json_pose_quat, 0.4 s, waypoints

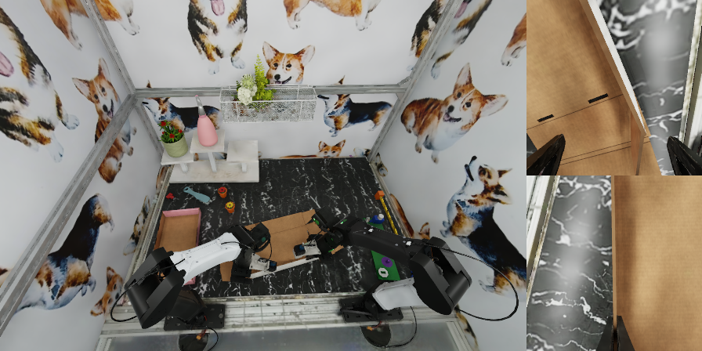R 171 -107 58, -10 45 -89, 97 23 1, 3. L 142 136 56, 0 1 -100, -98 19 1, 91. Camera -121 78 895, 65 -3 -76, -4 -100 0
{"right": {"position": [0.171, -0.107, 0.058], "rotation": [0.183, -0.603, -0.762, -0.150], "gripper": 0.003}, "left": {"position": [0.142, 0.136, 0.056], "rotation": [0.001, -0.637, 0.771, 0.005], "gripper": 0.091}}

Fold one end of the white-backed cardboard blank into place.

{"right": {"position": [0.169, -0.128, 0.043], "rotation": [0.142, -0.622, -0.763, -0.108], "gripper": 0.000}, "left": {"position": [0.189, 0.139, 0.046], "rotation": [0.002, -0.624, 0.781, 0.002]}}
